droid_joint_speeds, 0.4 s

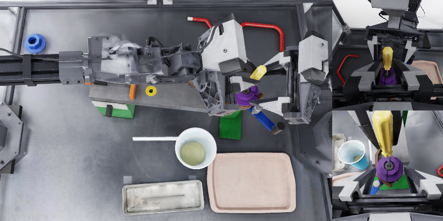R joints -27 -51 62 28 30 -36, 74 -209 205, 12 79 -61, 99 -15 0, 57. L joints 6 22 -14 0 19 3, 71 -185 274, 10 -88 -46, -100 -9 -4, 17. Camera -151 -22 794, 29 1 -96, 0 -100 -1

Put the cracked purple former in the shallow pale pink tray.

[0.05, 0.12, 0.00, 0.05, -0.13, -0.04, 0.00, 0.00, 0.00, 0.01, 0.02, 0.00, -0.02, 1.00]
